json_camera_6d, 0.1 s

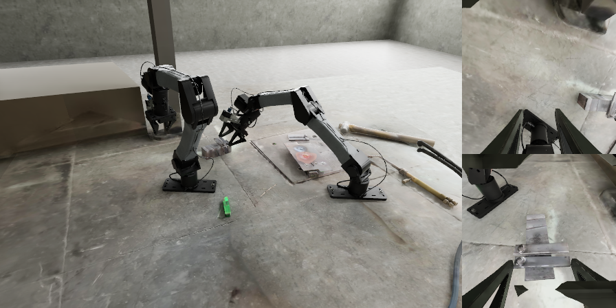R -24 -66 1300, -72 69 -3, -47 -46 75, 91. L -277 -94 1152, -13 74 66, 79 -32 52, 49. Camera 675, 0 -85 -52
{"right": {"position": [-0.024, -0.066, 1.300], "rotation": [-0.506, -0.561, -0.655, -0.471, -0.456, 0.755], "gripper": 0.091}, "left": {"position": [-0.277, -0.094, 1.152], "rotation": [-0.594, -0.593, 0.543, 0.793, -0.320, 0.518], "gripper": 0.049}}

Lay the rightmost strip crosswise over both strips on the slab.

{"right": {"position": [-0.025, -0.063, 1.303], "rotation": [-0.510, -0.562, -0.651, -0.471, -0.450, 0.758], "gripper": 0.092}, "left": {"position": [-0.277, -0.094, 1.152], "rotation": [-0.594, -0.593, 0.544, 0.793, -0.320, 0.518], "gripper": 0.049}}
